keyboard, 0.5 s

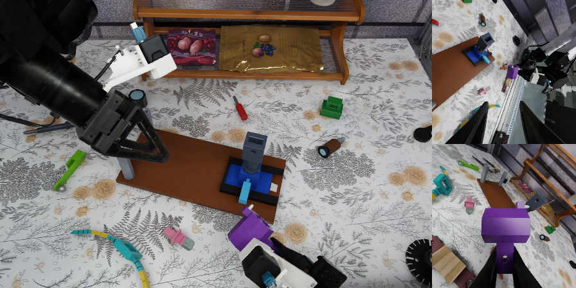R 88 496 170, -39 41 82, 66 -49 56, 22. L -78 362 258, 71 68 -16, 40 -58 -71, 53. Camera 590, 1 81 59, 100 -1 0

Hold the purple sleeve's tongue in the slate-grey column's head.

R> a49 r10 w1 k6 q3 j16 x22
